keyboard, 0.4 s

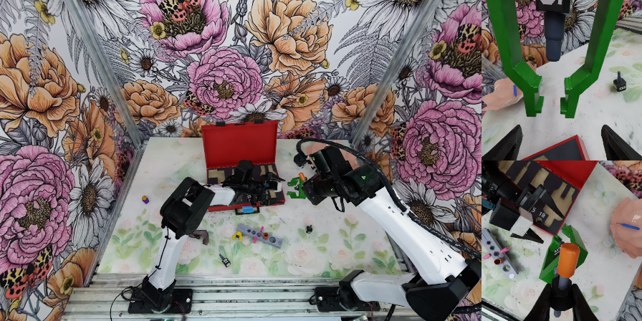R 226 617 413, -14 85 51, 81 -20 55, 22. L 166 767 496, 97 25 0, -11 44 -89, 82. Camera 881, 1 76 65, 100 -1 0

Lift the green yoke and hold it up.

R> r1 x11 L> d1
